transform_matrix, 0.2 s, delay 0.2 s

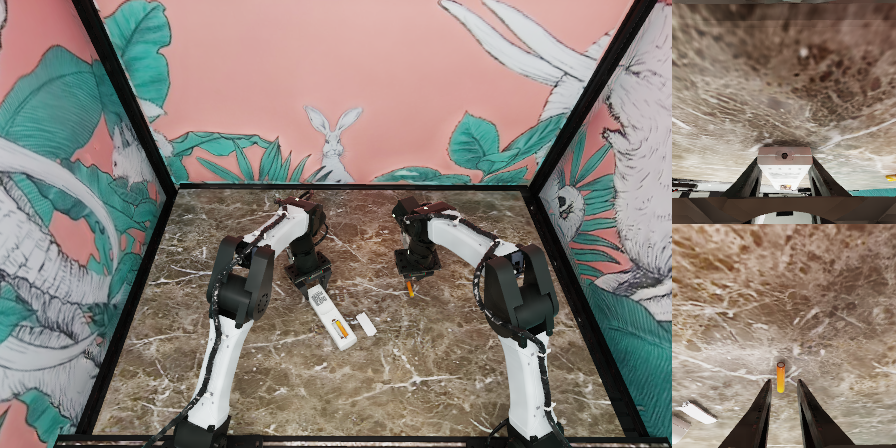R 399 -135 38, 3 -1 -100, 13 -99 1, 27. L 366 115 17, -33 -19 -93, 54 -84 -2, 48. Camera -109 61 881, 63 0 -78, 1 -100 0
right matrix: 0.991 0.133 0.025 0.399 0.133 -0.991 -0.007 -0.135 0.024 0.010 -1.000 0.038; gripper: 0.027
left matrix: 0.779 0.536 -0.326 0.366 0.503 -0.844 -0.188 0.115 -0.376 -0.018 -0.926 0.017; gripper: 0.048

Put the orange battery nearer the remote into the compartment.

right matrix: 0.991 0.131 0.040 0.402 0.131 -0.991 0.000 -0.131 0.039 0.005 -0.999 0.015; gripper: 0.024
left matrix: 0.795 0.519 -0.314 0.367 0.493 -0.854 -0.165 0.118 -0.354 -0.023 -0.935 0.010; gripper: 0.030
